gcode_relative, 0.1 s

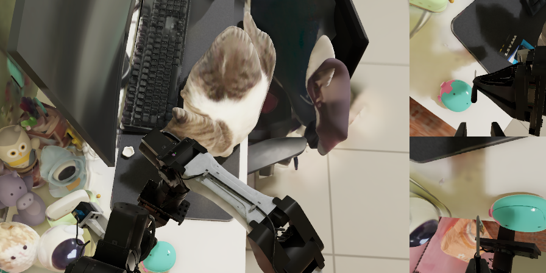R 289 108 99, -33 52 -79, -56 -78 -28, 5. L 245 131 189, 49 -10 -87, 53 -76 38, 23. Camera -2 30 1101, 43 -7 -90, -15 -99 0

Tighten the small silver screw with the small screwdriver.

T1 G91 G1 X-0.6 Y-0.2 Z-0.2 A-0.2 B0.5 C-0.9 S0.0
T2 G91 G1 X-0.5 Y-2.1 Z-1.5 A-0.4 B0.0 C0.5 S22.3
